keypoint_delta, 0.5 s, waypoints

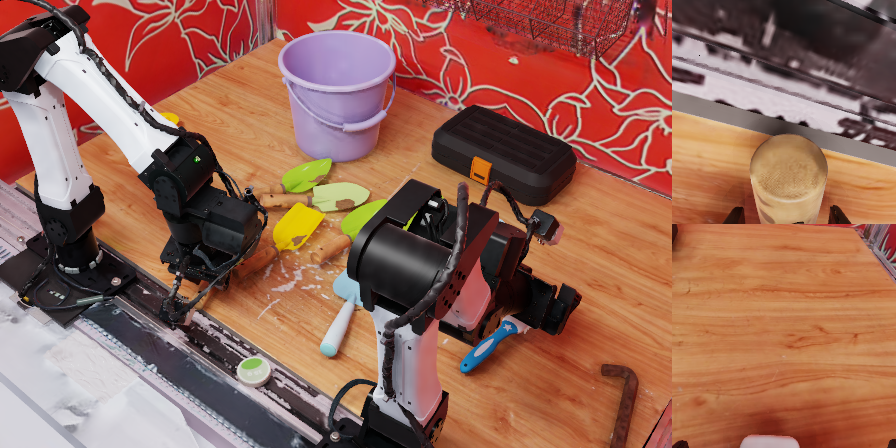R 304 788 771, 70 44 57, 67 -13 -73, 92. L -186 835 827, 6 97 24, -95 -2 31, 41. Camera 856, 0 66 75, 100 -1 0

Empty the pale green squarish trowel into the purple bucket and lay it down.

L499508501505500499496499502
